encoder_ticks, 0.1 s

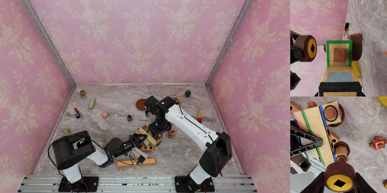R joints 39 92 87 -84 -5 4, 208 -118 174, -5 7 -100, 57 -82 -9, 51. L joints -57 104 21 78 5 89, 213 -49 110, 47 -88 -9, -7 7 -100, 31. Camera -114 -57 872, 64 1 -77, 0 -100 -1
2495,3089,3033,1089,1990,2098,51,1398,3235,2288,2939,2100,3062,31

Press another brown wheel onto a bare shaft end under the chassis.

2497,3098,3003,1115,1998,2118,41,1398,3235,2288,2939,2100,3062,21
